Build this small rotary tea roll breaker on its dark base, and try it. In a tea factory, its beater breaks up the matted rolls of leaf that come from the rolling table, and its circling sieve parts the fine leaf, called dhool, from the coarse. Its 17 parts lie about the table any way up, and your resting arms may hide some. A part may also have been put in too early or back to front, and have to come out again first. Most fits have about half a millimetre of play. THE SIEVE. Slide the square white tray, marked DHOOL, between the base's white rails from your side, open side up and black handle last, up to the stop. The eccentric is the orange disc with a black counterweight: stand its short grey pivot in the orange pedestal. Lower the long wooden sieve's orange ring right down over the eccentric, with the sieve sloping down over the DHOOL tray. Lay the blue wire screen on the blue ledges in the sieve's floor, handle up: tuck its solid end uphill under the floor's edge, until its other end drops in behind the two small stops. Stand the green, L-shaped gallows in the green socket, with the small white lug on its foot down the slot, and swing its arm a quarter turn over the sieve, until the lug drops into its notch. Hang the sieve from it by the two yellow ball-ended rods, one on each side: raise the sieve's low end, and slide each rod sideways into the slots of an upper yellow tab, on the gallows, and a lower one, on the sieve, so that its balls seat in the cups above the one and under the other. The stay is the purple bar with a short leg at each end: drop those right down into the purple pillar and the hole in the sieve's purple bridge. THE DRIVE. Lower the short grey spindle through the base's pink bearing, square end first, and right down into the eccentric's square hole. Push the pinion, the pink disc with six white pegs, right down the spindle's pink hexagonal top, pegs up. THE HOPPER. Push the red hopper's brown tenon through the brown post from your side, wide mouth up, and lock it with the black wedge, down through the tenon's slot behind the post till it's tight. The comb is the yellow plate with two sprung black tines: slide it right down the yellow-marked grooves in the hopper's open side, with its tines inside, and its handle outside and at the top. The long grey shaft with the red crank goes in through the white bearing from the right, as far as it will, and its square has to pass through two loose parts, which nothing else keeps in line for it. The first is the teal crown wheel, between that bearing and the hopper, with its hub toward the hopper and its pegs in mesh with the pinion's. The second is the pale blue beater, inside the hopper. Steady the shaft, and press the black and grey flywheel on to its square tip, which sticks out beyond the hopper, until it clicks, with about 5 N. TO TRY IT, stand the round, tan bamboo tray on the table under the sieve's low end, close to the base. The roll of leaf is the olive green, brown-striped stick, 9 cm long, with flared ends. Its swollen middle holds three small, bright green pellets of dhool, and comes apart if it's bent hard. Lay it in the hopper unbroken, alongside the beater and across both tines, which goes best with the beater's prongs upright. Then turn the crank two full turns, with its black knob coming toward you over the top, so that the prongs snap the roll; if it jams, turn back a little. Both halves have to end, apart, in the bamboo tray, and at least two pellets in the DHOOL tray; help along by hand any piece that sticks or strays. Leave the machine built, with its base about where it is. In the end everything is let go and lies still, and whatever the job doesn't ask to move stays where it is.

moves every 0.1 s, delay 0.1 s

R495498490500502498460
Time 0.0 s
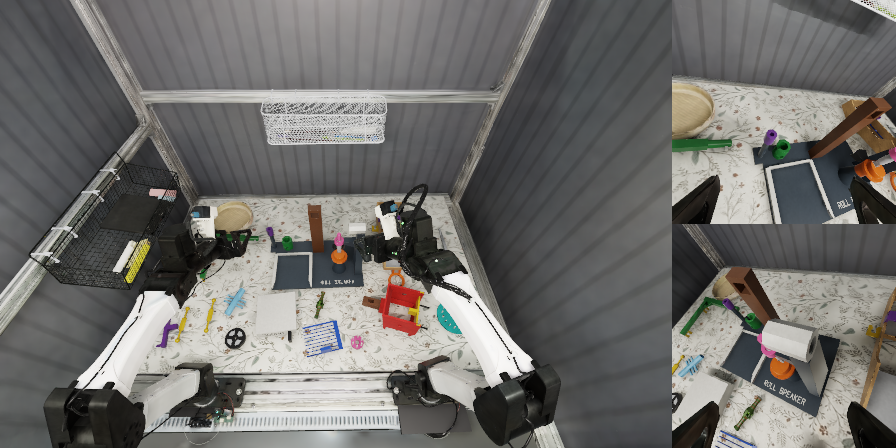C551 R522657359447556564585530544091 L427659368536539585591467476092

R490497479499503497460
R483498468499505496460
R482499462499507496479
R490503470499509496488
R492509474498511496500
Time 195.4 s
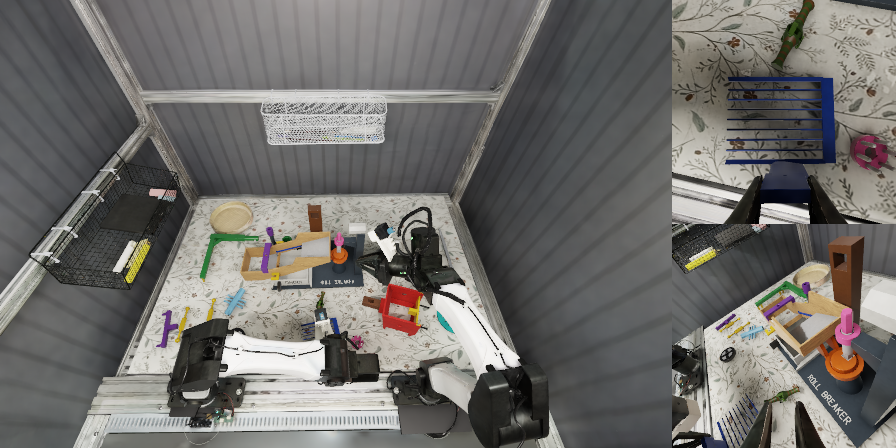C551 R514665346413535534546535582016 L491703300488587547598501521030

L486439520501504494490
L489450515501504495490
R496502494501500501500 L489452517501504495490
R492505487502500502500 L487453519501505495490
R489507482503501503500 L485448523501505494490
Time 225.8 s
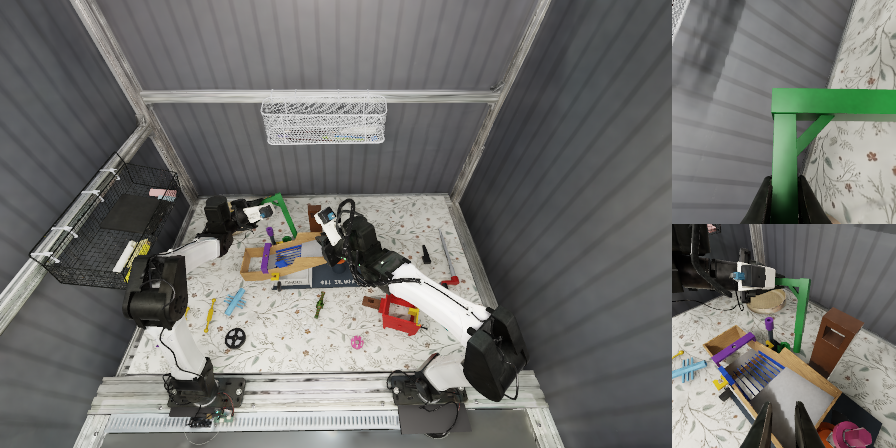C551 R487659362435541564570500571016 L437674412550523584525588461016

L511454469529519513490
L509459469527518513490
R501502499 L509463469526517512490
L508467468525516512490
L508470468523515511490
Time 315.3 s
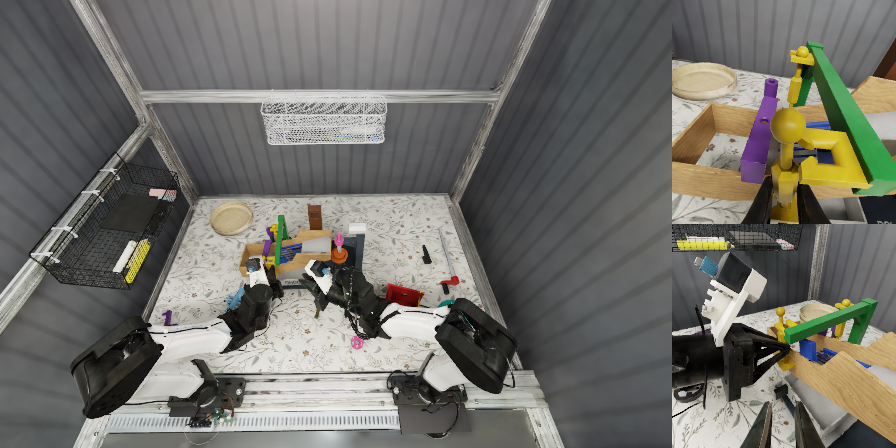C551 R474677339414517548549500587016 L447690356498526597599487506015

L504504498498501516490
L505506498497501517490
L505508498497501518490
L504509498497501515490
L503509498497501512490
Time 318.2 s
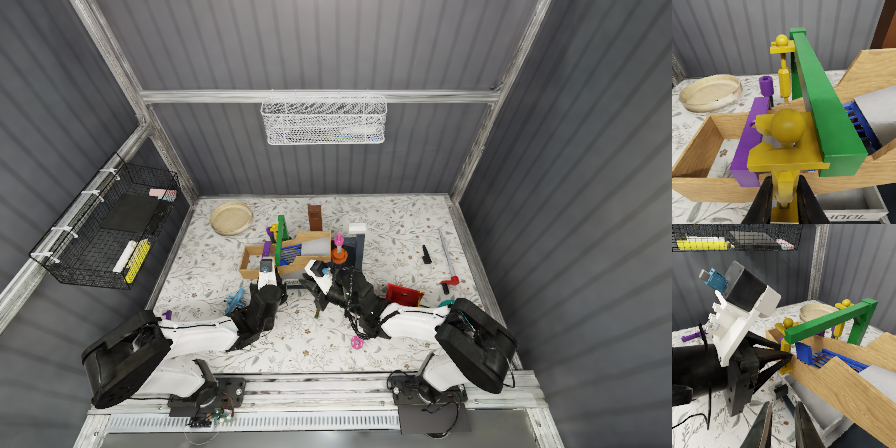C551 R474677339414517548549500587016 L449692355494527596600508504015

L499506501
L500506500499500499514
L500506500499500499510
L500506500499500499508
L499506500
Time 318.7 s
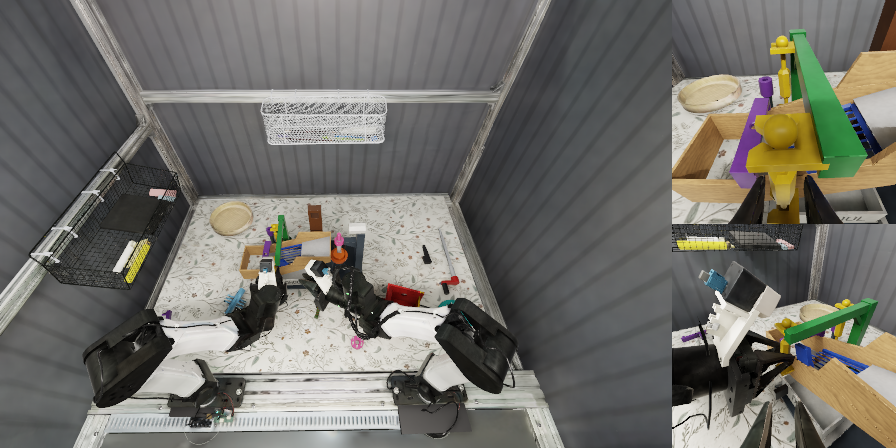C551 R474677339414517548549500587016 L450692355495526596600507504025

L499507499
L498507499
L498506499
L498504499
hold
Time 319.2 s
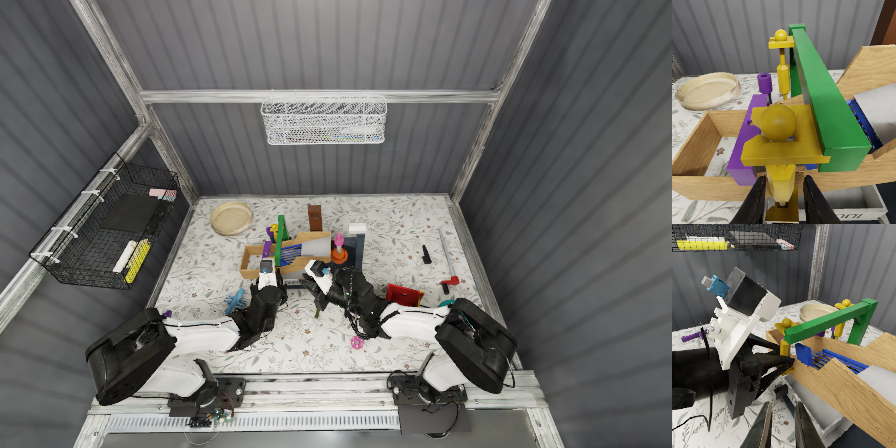C551 R474677339414517548549500587016 L450693355495528596600507503025

hold
hold
R510498495497503497500 L500498490
R520496489495505495500 L500495479499500501500
R534492487494507493500 L498493472499499502511
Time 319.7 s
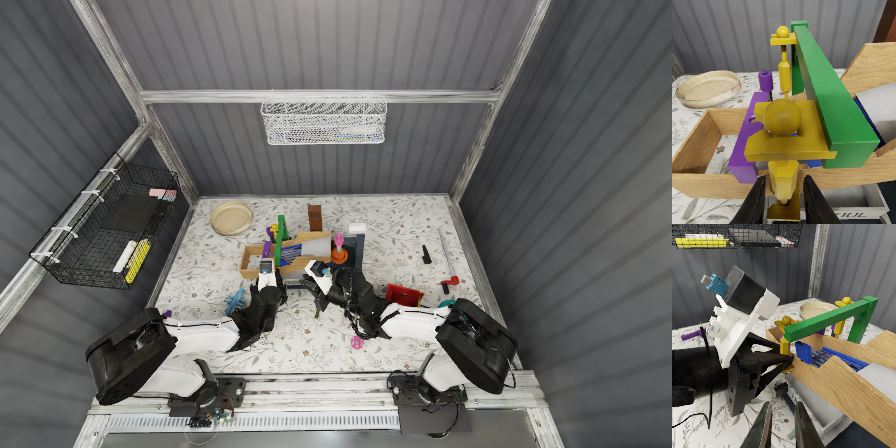C551 R476677339415519549550500586016 L449694353495529596600507503025

R543494485493509493500 L497490471500498501511
R536509489491507491500 L493495480500496502507
R538521492489507489500 L488502486498495503500
R541524495488508488500 L486505490497494503500
R541519494489507489500 L487503491498494502500
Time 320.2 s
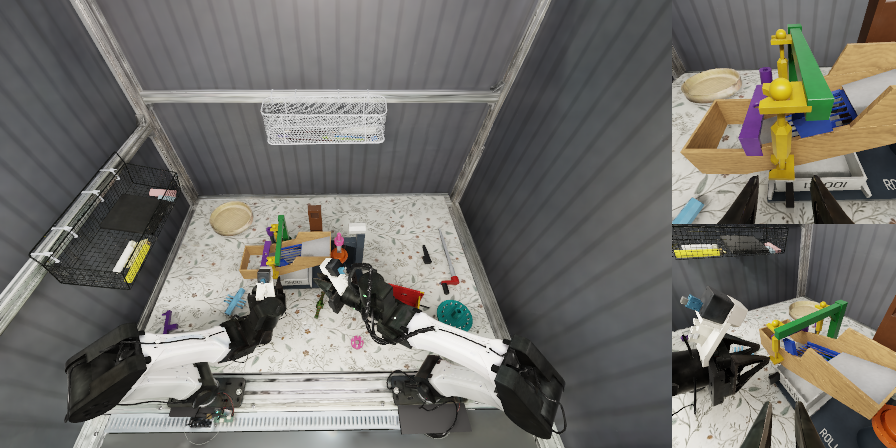C551 R489669335420524555557500582016 L449692346495529595600506504035

R543512494490506491500 L488502492498494501500
R544513495490505490500 L488501493498494500500
R542512495490504491500 L488500494498494500500
R541506494491503492500 L489498494499494499500
R540501494492501492500 L489498495499494499500
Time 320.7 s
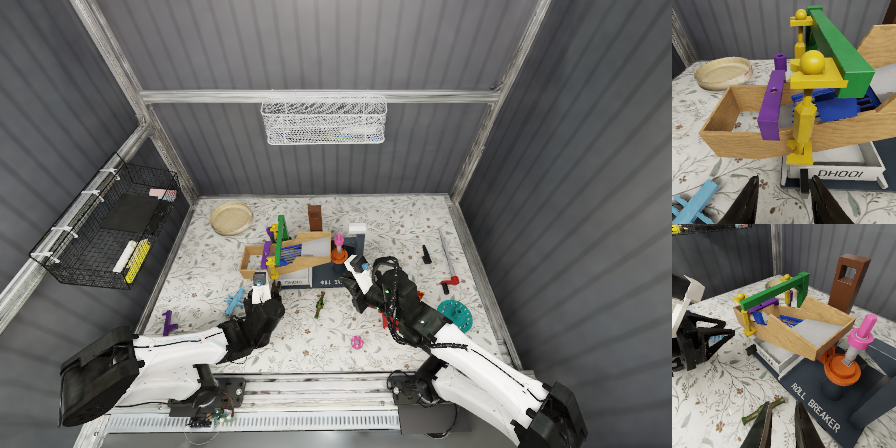C551 R507669336429534562567502575016 L445695344489533594599506509035

R542500495492501492500 L489497495499494499500
R541500494492500492500 L489496495500494499500
R539501493492498493500 L488495496500494499500
R533502492492497494500 L489495496500494499500
R532501494493496494500 L488496496499493499500
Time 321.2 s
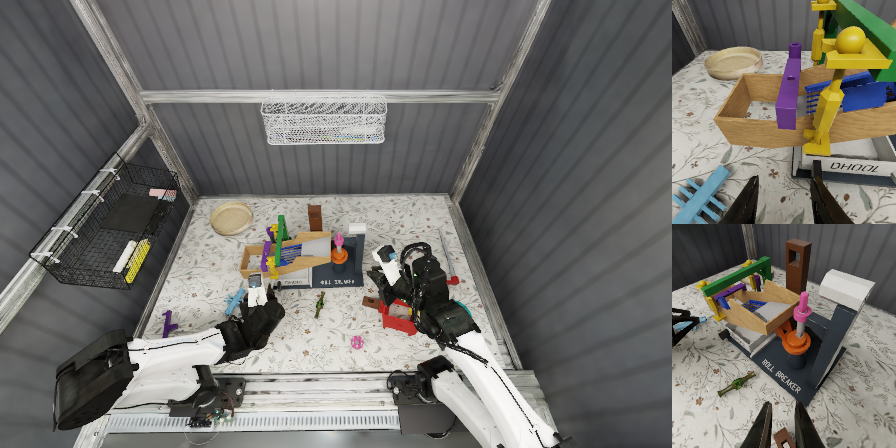C551 R527666339440544567575502566016 L442697342485537592599505514035

R531500495493496494500 L487496495499493499500
R529498496493496495500 L487495496500493498500
R528500499492497495500 L486494496500492498500
R528500500492497495500 L485494496500491498500
R530498502493498495500 L483495495499491498500
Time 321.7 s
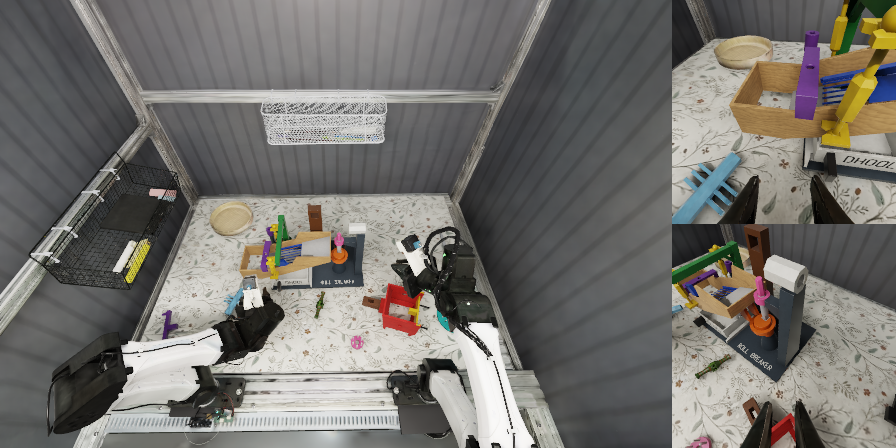C551 R543663343448552567579500562016 L438699340480541589598503520035

R518498498495496497500 L487493496500493499500
R516499501494497496500 L485494495500492499500
R518497505493499496500 L483495494499491498500
R525494513492502494500 L480496493498489498500
R518498508494502496500 L471498490497485496500
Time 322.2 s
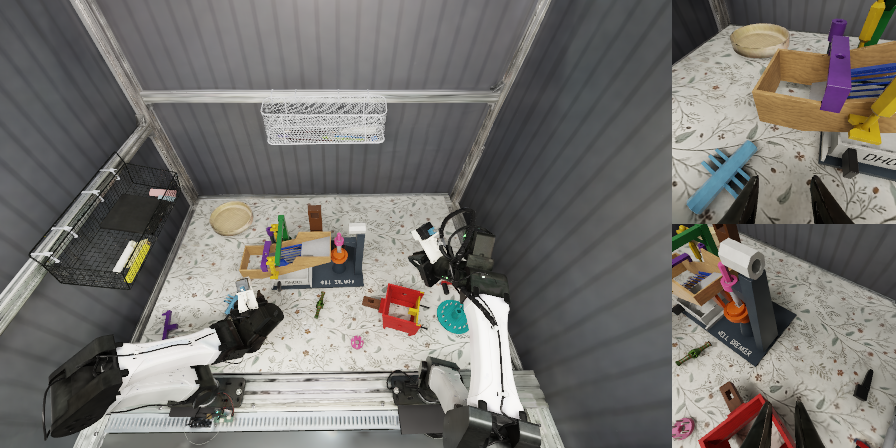C551 R553661348453560565581499559016 L433700338475544586596501527035

R507503499495500498500 L464502486495483495500
R500506492496499499500 L457506482494480494500
R499504492497499500500 L455508480492479493500
R499503494 L468506484493485496500
R499502495 L468507483493484495500
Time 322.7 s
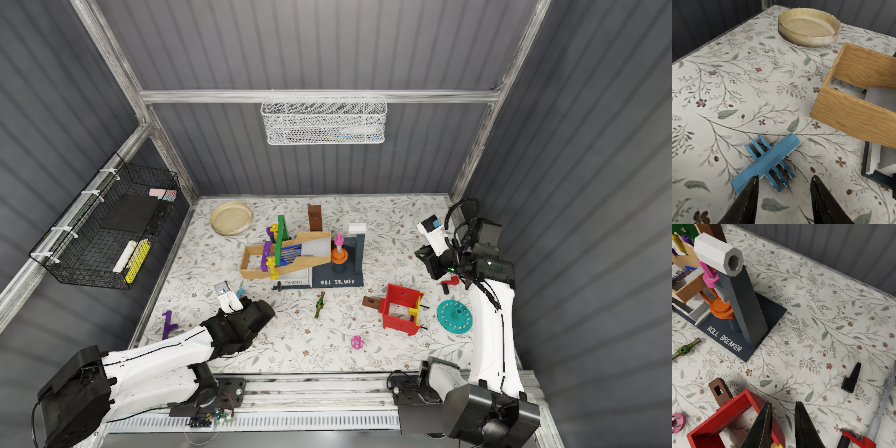C551 R557661350456564563581499558016 L418703333459553574586494551035

R499501496 L466508482492483494500
R499500497 L460508482492479493500
R499500498 L458509481491479493500
R499499499 L461510481491480493500
R499498499 L463510482491480492500
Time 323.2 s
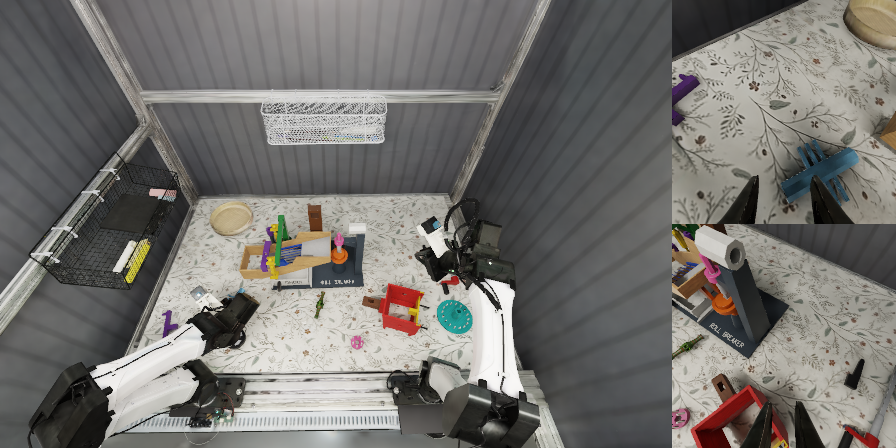C551 R556661349455565562581501558016 L404706329447563557567490573035

L466510483491480492500
L469510484491481492500
L472508487491481492500
L475505490492482492500
L477502493493481492500
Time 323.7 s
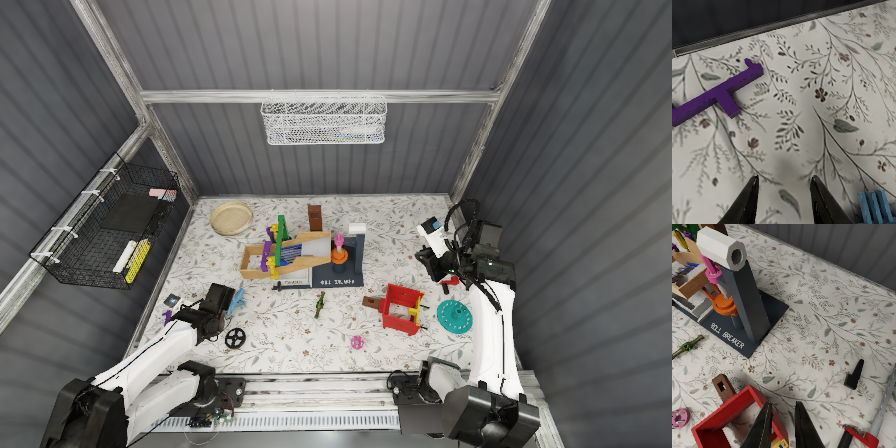C551 R556661349456565562581500558016 L391711324441573535542490590035

L479500495494481492500
L480500495494481492500
L482500495494481492500
L488499495495486494500
L491498494496487495500
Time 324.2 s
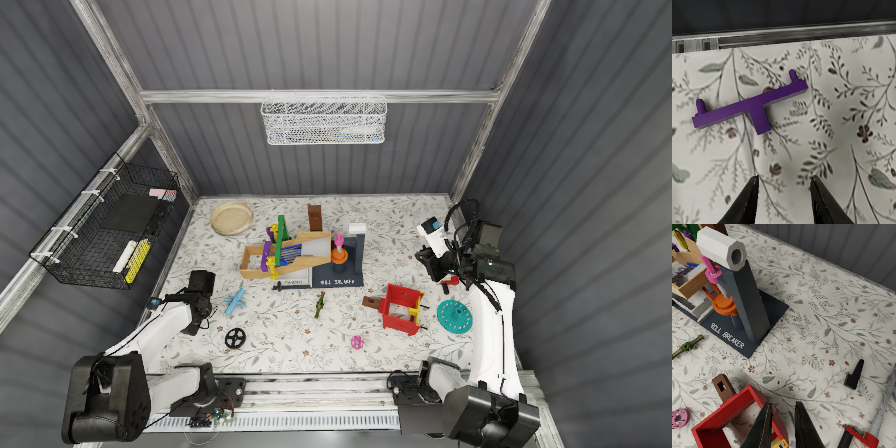C551 R556661349455565562581500558016 L381713323443581512512494599035

L492497494496487495500
L492497493496488496500
L492497493495487496500
L493497493495488496500
L494496493495488496500
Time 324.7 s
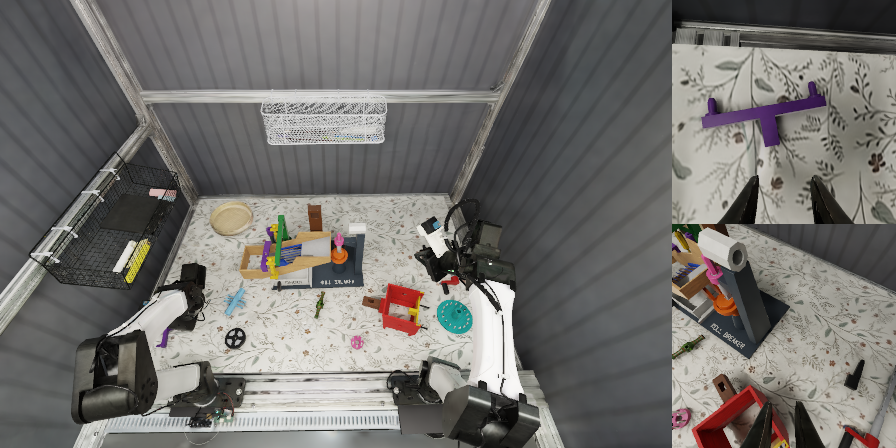C551 R556661349455564562581500558016 L377713322446584501495495600035

L494495492495487496500
L494495491494486496500
L496496491494490497500
L499496491495494498500
L502496491496498498500
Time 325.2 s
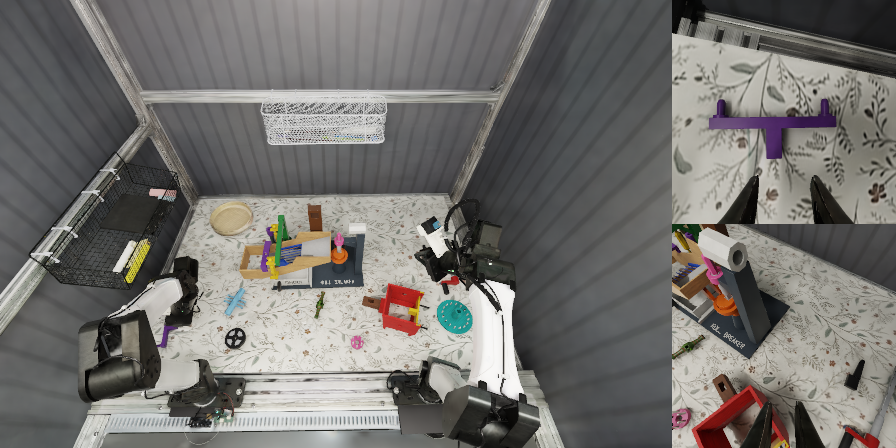C551 R556661349455564562581500558016 L375713322450586493480497598035

L502495492496499499500
L501495493496500499500
L501495494496500500500
L501495495496500500500
L500496496
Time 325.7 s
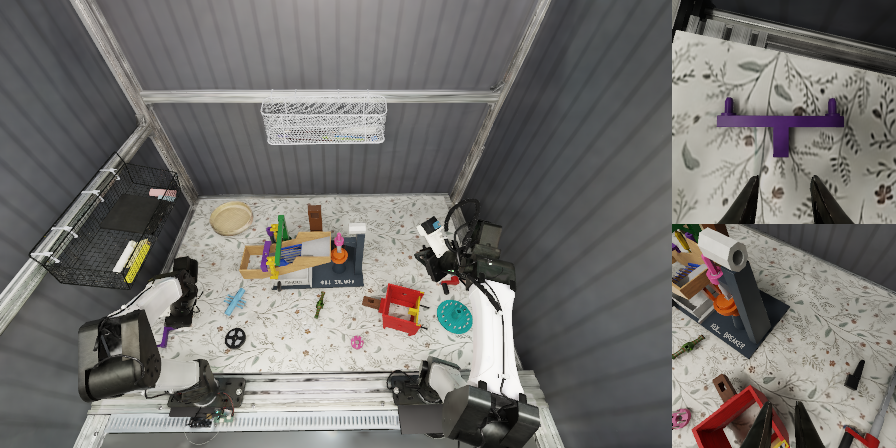C551 R556661349455564562581500558016 L375713321451587490479499598035

L500498497
L500499498
hold
hold
hold
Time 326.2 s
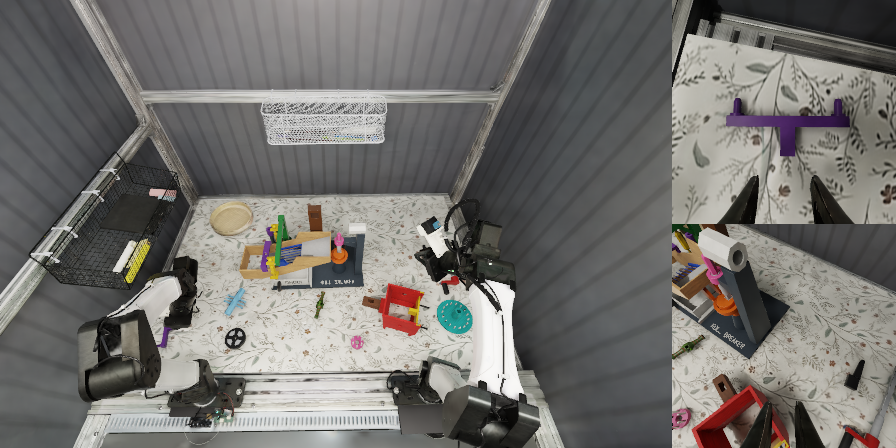C551 R556661349455564562581500558016 L376712320452587488479501598035

hold
hold
hold
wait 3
L495509500
L491515500
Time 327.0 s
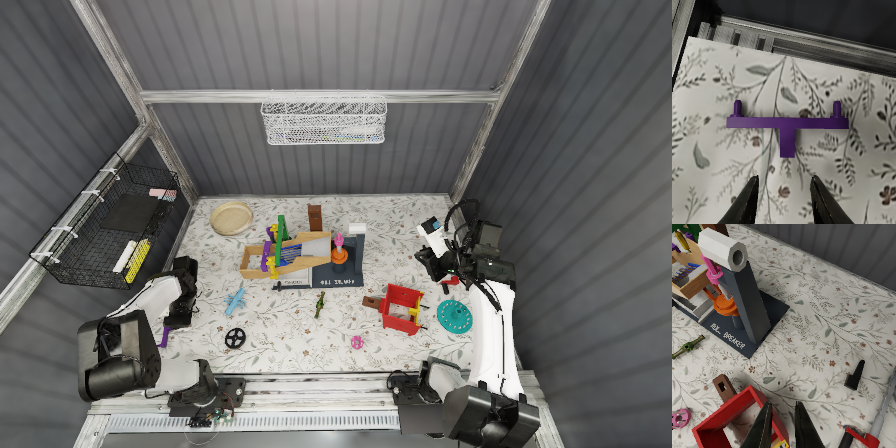C551 R556661349455564562581500558016 L375712320451586488479501598035

L490519500
L491520498
L493517499500503501500
L494515499500503501500
L495513499
